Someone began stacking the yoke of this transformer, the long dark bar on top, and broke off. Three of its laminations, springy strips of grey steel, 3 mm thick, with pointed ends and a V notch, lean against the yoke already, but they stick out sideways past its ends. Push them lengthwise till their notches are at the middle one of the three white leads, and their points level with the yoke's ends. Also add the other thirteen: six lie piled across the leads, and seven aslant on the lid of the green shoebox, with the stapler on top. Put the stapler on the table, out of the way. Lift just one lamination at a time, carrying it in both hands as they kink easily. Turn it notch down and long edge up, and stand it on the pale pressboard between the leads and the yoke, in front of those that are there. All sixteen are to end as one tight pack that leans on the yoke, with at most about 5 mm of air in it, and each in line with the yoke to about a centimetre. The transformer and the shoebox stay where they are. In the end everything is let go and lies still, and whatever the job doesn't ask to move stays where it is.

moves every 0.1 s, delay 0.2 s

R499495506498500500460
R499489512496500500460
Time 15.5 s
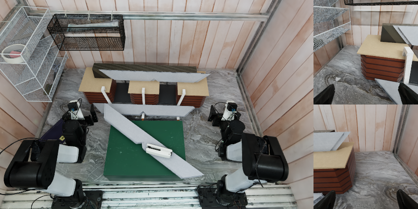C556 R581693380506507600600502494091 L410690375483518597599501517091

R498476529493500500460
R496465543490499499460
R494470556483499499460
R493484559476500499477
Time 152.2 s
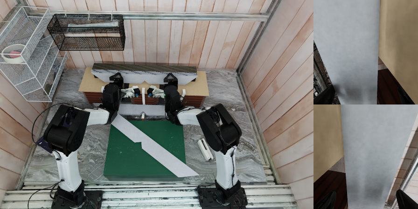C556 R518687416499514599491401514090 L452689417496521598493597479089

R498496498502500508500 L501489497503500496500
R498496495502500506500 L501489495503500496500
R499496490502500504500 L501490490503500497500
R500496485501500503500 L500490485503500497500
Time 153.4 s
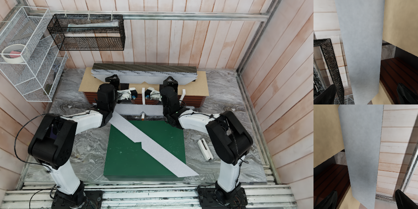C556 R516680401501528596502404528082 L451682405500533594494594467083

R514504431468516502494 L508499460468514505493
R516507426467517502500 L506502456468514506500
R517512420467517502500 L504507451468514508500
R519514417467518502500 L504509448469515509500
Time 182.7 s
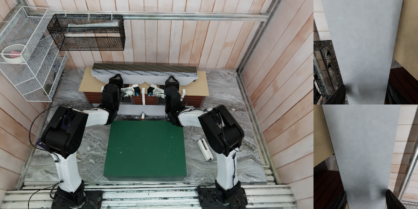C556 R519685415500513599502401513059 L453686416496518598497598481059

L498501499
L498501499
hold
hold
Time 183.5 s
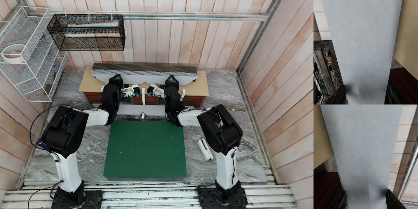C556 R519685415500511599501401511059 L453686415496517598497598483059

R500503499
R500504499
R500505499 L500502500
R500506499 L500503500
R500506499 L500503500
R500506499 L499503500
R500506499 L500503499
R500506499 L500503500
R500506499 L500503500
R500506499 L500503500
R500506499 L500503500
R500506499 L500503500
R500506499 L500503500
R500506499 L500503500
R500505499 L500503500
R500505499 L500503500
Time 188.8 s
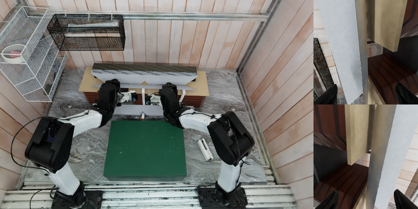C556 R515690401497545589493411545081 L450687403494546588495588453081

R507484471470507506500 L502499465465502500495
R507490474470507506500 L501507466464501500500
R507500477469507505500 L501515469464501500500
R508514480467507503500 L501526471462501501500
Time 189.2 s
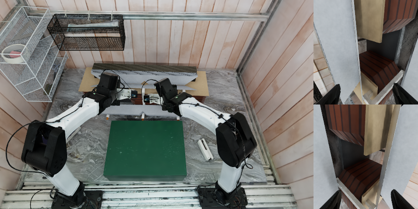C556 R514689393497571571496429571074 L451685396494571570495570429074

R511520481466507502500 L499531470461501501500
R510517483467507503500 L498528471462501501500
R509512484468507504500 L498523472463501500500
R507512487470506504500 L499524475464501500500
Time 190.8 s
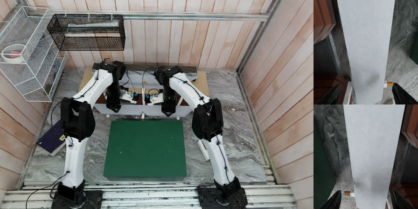C556 R516709382497600500503500600074 L451706386492600497494497400073

R500493502
R500495500
R500495500
R500495500
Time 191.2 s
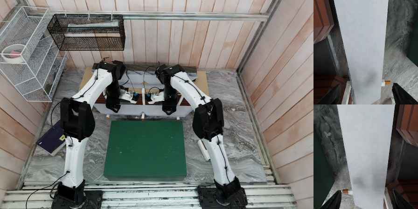C556 R516708383496600501504499600074 L451705385493600496493496400073

R500495500
R500496501
R501498500
hold
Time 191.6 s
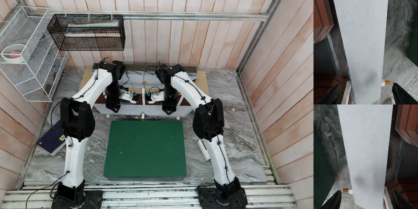C556 R516707383496600502505498600074 L451705385493600496493496400073

hold
hold
R500502501
hold
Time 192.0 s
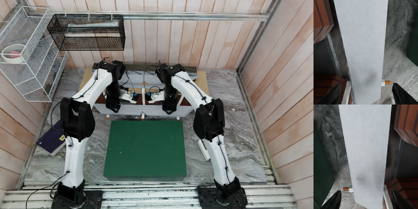C556 R516706383496600502505498600074 L451705385493600496493496400073

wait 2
R499499501503500500494 L500498501504500500494
R500497502507500499494 L500496501508500500494
R500491502515500499483 L500490501516499499484
R499483505523500499486 L501477504525500499487
R495476509530499500479 L502466511533499498479
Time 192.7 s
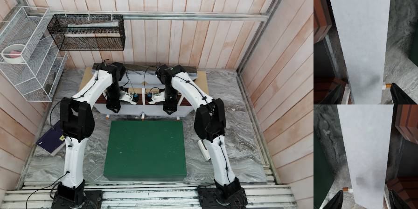C556 R518707383498600505505495600062 L451709384493600497493497400062

R492474516535499501486 L504462518538499498485
R492476520537500501479 L506466520539499498478
R493479522537501500486 L506471520539499498485
R493478523537502501479 L505471521539498497478
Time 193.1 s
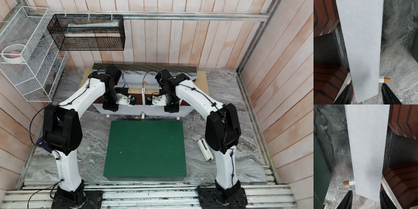C556 R519700380499595531502469595035 L449701382494597524492524403036

R492475524538502501486 L505467522541498497485
R493473525539502501485 L506463525542498496484
R493472526539501501491 L506461525543498496491
R493475532540500502491 L507464530543498496491
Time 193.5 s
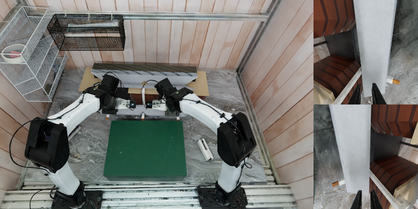C556 R519696382500579562500438579006 L449698384495583555493555417006

R494477536540500502500 L507467534543498497500
R494479540540500502500 L507469537543497497500
R493477541540500503500 L506469538543497496500
R492475537535500503500 L506470533537498496500
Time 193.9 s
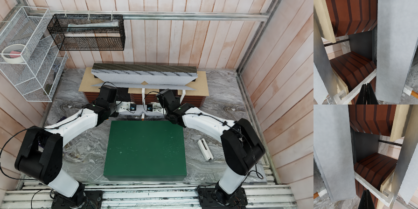C556 R520696387500559580497420559000 L450697389496565576493575435000

R493479532529500503500 L505473527531498497500
R494484522520501503500 L504472518523498497500
R497487516513501503500 L503472511518498497500
R499490511509502502500 L502478506513498497500
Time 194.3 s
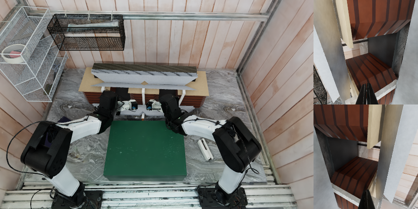C556 R518691395497537593497407537000 L451695396496545589494589455000

R500496508506502502500 L501485502509498498500
R500499507504502501500 L501490501506498499500
R500501506503501501500 L501492500505498499500
R501503505 L501493500504499499500
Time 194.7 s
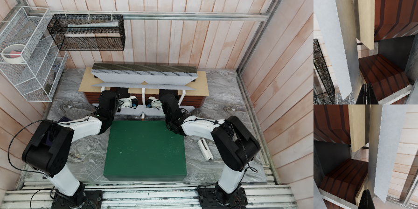C556 R517688396497531595499405531000 L451691398496538592495592461000

R500501503 L501495500504499499500
L500496500
L500497500
hold
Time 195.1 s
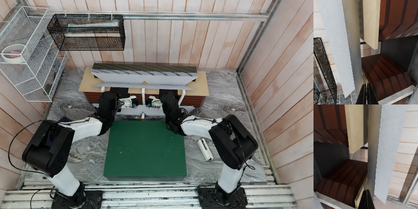C556 R517688398498530596499404530000 L451689398495535594496594465000

R500502499
R500503499
R500502499
hold
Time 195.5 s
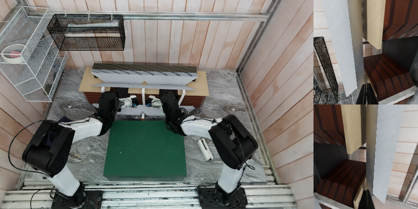C556 R517688398498529596500404529000 L451689398495534594497594466000

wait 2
R499501502 L500501502
R500501504501500500500 L500501504
R500502509 L500502509501500500500
R500501514503500500500 L501503514
R500496517504500501500 L501499517503500500500
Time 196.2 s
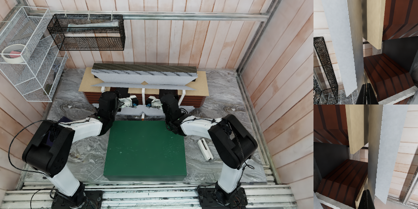C556 R518690398498530595499405530000 L451689398495534594496594466000

R497489519506499502500 L502491520506500499500
R494478519508498503500 L502481520508500499500
R493471519510498503500 L501475519509500498500
R493470518509498503500 L499474519509500499500
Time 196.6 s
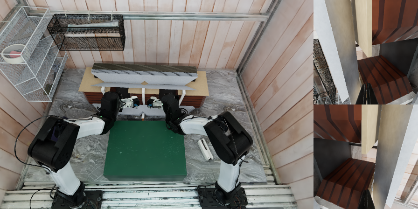C556 R519693401500529596497404529000 L453692401495534594495594466000

R494472518508498503500 L499475520508500499500
R495474519507498502500 L499478521506500499500
R495476520506498502500 L500481521505501499500
R495478521506498502500 L500483522505501499500
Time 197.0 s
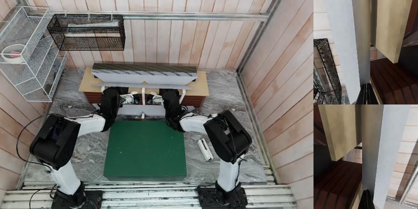C556 R519687405500524597497403524000 L453687405495528596496596472000

R495480521506498502500 L500487522505501499500
R495483520506498502500 L500490521505501499500
R495485520507498502500 L501490520505501499500
R495485517507498503500 L501490518506501499500
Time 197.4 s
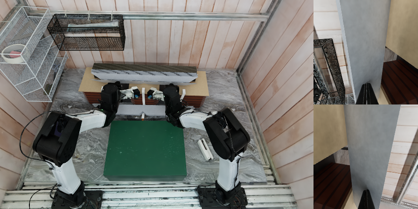C556 R519685410500521598497402521000 L453684410495525597496597475000

R495485515508498503500 L501489516507501499500
R495484512507498503500 L500490513506501499500
R495484510507498503500 L499490511505501499500
R495484508506499503500 L499489510505501499500
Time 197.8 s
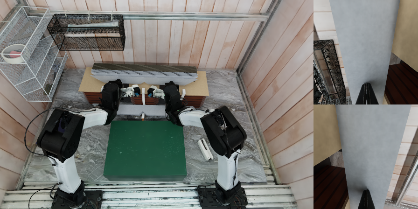C556 R519685413500518598496402518000 L453685413495522597496597478000

R495484507505499503500 L499489509504501499500
R495485507505499502500 L500490508504501499500
R495486506504499502500 L500491507503501499500
R496488505504499502500 L500492507503501499500
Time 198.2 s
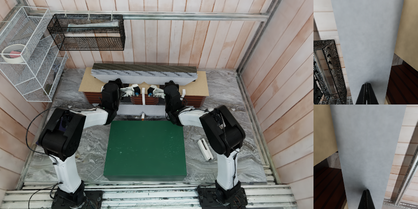C556 R519684414500516599497401516000 L453684414495520598496598479000

R497493503 L499493506
R498498501 L499496504
hold
hold
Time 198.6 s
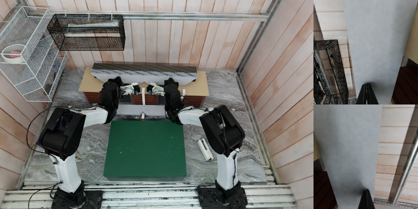C556 R518681415499512599499401512000 L452682416496518598497598482000

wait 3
R500501498 L500500498
R500501496 L500500495
R500501492 L500500492
R500501488 L500501488
R502500485497500500540 L499499484498500500540
R502497482495500500540 L498497481496500500540
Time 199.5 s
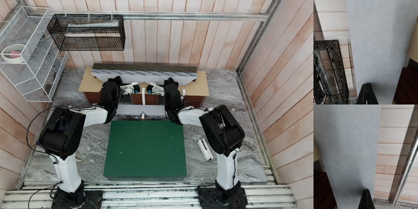C556 R518681415499512599499401512000 L453682416496518598497598482000

R500491474489500501540 L497489475490499500540
R499486466484501502540 L497486469484500500540
R500489462476501502536 L498491464475500500537
R502496461470502502517 L499500462468500501518
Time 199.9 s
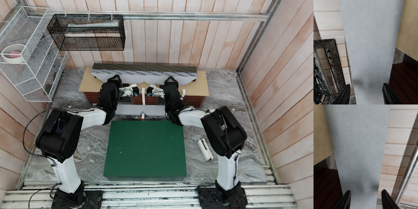C556 R517680410497522598499402522072 L451680410496526596496596474071

R504503462465503501496 L500508462463500501496
R505510458462503500495 L499515458460500501500
R506517454459502499494 L498522454458500502494
R507521450458501498500 L497525452457501502500
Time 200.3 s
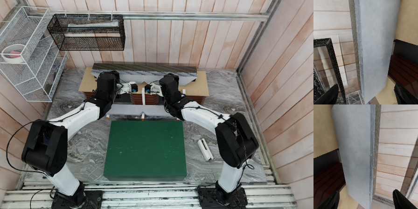C556 R516676405497543590502410543077 L451676405496547588496588453076

R508530453457501498500 L497532454457501502500
R508542456457501497500 L497542457457500503500
R510555459455501496500 L496556459455500504500
R512559460454501496500 L495561459454500504500
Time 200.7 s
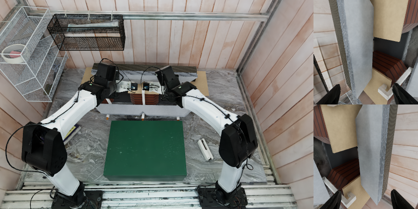C556 R513677397494568573504427569074 L453676399497572569495569428074

R513552462456502497500 L493555460455500503500
R511545462457502498500 L493547461457499503500
R509541462458501499500 L493542462458499503500
R508540463459500499500 L495541463459499503500
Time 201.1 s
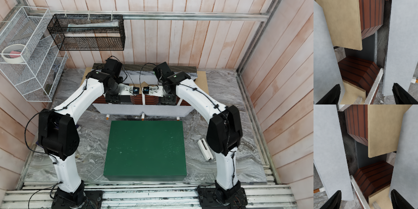C556 R514693393495590543504458590074 L453693395495592538492537408074

R510534465464500498500 L494534464464499502500
R510526466470500498500 L493527465469499502500
R509514468478499497500 L494514466477500502500
R508504470484499497500 L495505470484500502500
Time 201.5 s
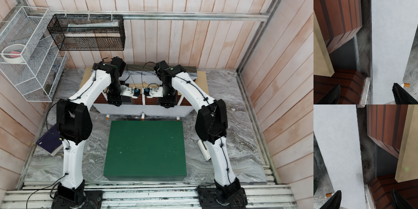C556 R514705391494598517506484599074 L453704393494599511493511401074

R507500475488499497500 L496501473488500501500
R507500478490499497500 L497501477490500501500
R507501480491499497500 L497501479491501501500
R507502480491499497500 L497500480491501501500
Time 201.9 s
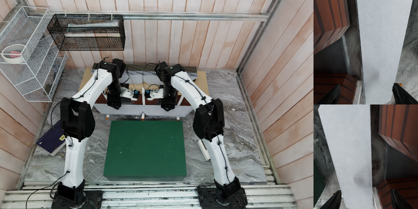C556 R514706388493599510506490599074 L452705390494600504493504400074

R507502482492499497500 L497500482492500501500
R506502486493499497500 L497500485494500501500
R505502490495499498500 L498500491496500501500
R503502494497500499500 L499500495
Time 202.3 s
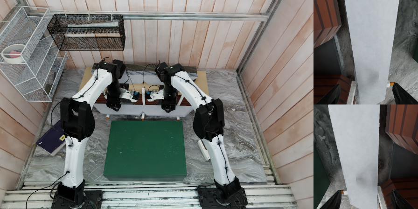C556 R516706385495600505505495600074 L452705387493600499493498400074

R501501498 L500500497
hold
hold
hold
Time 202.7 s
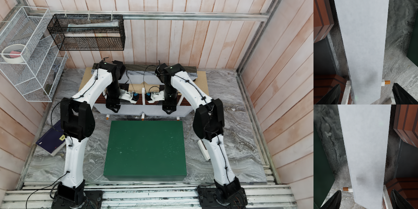C556 R516706384496600502505498600074 L451705385493600496493496400074

R500506501501500500500 L500505501
R499510502 L499510501501499500500
R499513504502498501500 L499513500
R497510508504498502500 L500512502503498499500
R496507508504498502500 L501506505505498499500
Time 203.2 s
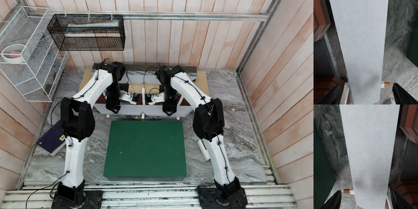C556 R517710382497600500504500600074 L451709384492599494493493400074

R496503509505499502500 L501502507506498498500
R496501509505499502500 L502496507506498498500
R498502506504499502500 L501498507505499499500
R498500506503500502500 L501498507504499499500
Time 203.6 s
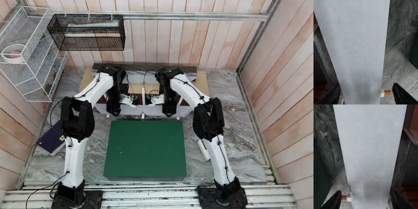C556 R516713383497600501503499600074 L451712383492600494494494400074

R498498506503500501500 L501499506504499499500
R498496506504500502500 L501499506504499499500
R498496506504500502500 L501500506504499499500
R498497506504500502500 L501500506504499499500
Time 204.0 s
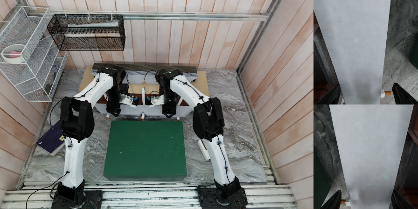C556 R516715383497600501503500600074 L451712383492600495494494400074

R498495506504500502500 L501500506504499499500
R498494506504500502500 L501500506504499499500
R498493506503500501500 L501500506504499499500
R498494505503500501500 L501501505503499499500
